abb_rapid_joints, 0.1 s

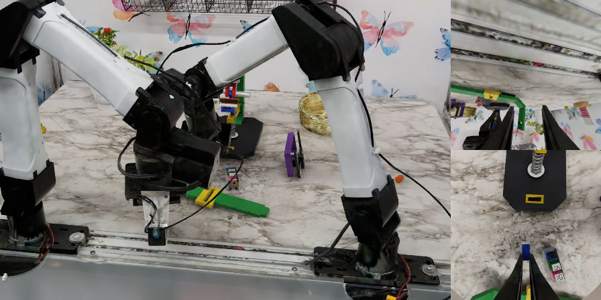R joints 60 113 75 -38 27 60, 259 17 54, 51 -1 -86, -3 -100 -1, 10. L joints -96 94 56 -64 -27 67, 59 78 67, 49 13 -87, -24 97 1, 38. Camera -722 -154 617, 87 12 -48, 14 -99 0
T_ROB_R: MoveAbsJ [60.4,112.7,75.3,-38.3,27.3,60.2], vmax, fine, tool0;
T_ROB_R: g_MoveTo 9.7;
T_ROB_L: MoveAbsJ [-96.4,93.6,56.1,-64.3,-27.3,67.3], vmax, fine, tool0;
T_ROB_L: g_MoveTo 37.9;

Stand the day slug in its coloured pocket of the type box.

T_ROB_R: MoveAbsJ [61.7,111.2,72.9,-35.7,30.3,57.0], vmax, fine, tool0;
T_ROB_R: g_MoveTo 0.0;
T_ROB_L: MoveAbsJ [-98.5,89.9,56.1,-69.1,-25.9,64.0], vmax, fine, tool0;
T_ROB_L: g_MoveTo 38.1;
